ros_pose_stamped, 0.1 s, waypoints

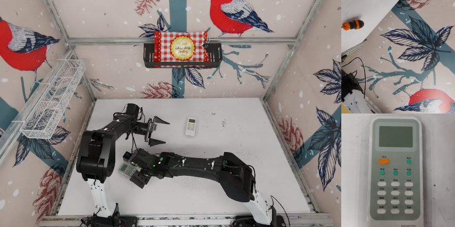R 207 209 71, 25 49 -84, 89 -45 1, 86. L 355 90 169, -6 -97 -23, 67 -21 71, 89. Camera -126 70 885, 64 -1 -77, -1 -100 0
right_pose: {position: {x: 0.2072, y: 0.2093, z: 0.0707}, orientation: {x: -0.814, y: -0.505, z: -0.245, w: 0.149}}
right_gripper: {position: 0.0863}
left_pose: {position: {x: 0.3549, y: 0.0901, z: 0.1693}, orientation: {x: 0.739, y: 0.265, z: -0.246, w: 0.569}}
left_gripper: {position: 0.0889}

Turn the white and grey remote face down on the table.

right_pose: {position: {x: 0.2133, y: 0.2241, z: 0.0546}, orientation: {x: -0.813, y: -0.503, z: -0.252, w: 0.152}}
right_gripper: {position: 0.0902}
left_pose: {position: {x: 0.3531, y: 0.0887, z: 0.1702}, orientation: {x: 0.736, y: 0.264, z: -0.254, w: 0.569}}
left_gripper: {position: 0.0882}
